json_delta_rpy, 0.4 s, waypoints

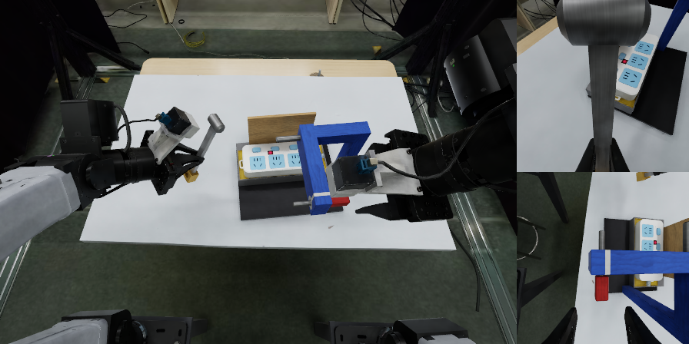R 205 -136 233, 10 46 -88, 98 12 17, 46. L 322 134 121, 47 -66 -58, -84 -54 -5, 14. Camera 58 1 574, 46 2 -89, 2 -100 -1

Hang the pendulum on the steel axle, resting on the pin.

{"right": {"position": {"x": 0.3, "y": -0.4, "z": 0.0}, "rotation": {"roll": -0.1, "pitch": -0.1, "yaw": 0.0}}, "left": {"position": {"x": -11.2, "y": -26.6, "z": 52.0}, "rotation": {"roll": 1.0, "pitch": -23.4, "yaw": -14.3}, "grip": 0.00}}
